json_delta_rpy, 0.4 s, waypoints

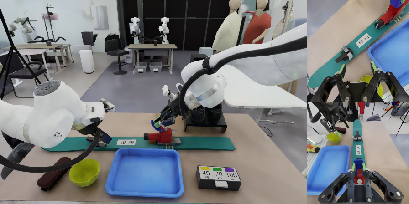R 553 -10 131, -2 76 -65, 100 3 -1, 23. L 464 227 111, 44 -17 -88, -53 -84 -10, 82. Camera -99 1 590, 88 1 -47, 1 -100 0

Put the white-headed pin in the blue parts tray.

{"right": {"position": {"x": -0.1, "y": -45.7, "z": -22.5}, "grip": 0.28}}
